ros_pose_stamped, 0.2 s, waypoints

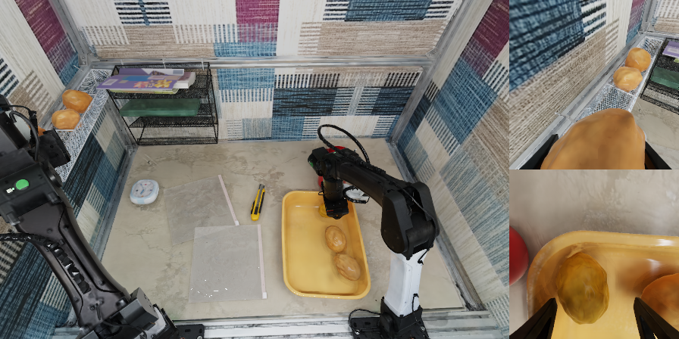R 361 -218 79, 4 -26 -97, -100 0 -4, 77. L 293 521 466, 76 53 -37, 55 -83 -7, 69. Camera -133 73 885, 64 -3 -77, -4 -100 0
right_pose: {position: {x: 0.3610, y: -0.2182, z: 0.0795}, orientation: {x: 0.698, y: -0.704, z: 0.105, w: 0.078}}
right_gripper: {position: 0.0767}
left_pose: {position: {x: 0.2928, y: 0.5210, z: 0.4665}, orientation: {x: -0.800, y: -0.219, z: -0.527, w: 0.188}}
left_gripper: {position: 0.0695}

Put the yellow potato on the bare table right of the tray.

right_pose: {position: {x: 0.3646, y: -0.2159, z: 0.0453}, orientation: {x: 0.703, y: -0.700, z: 0.109, w: 0.061}}
right_gripper: {position: 0.0757}
left_pose: {position: {x: 0.3288, y: 0.5428, z: 0.4512}, orientation: {x: -0.795, y: -0.220, z: -0.533, w: 0.188}}
left_gripper: {position: 0.0298}
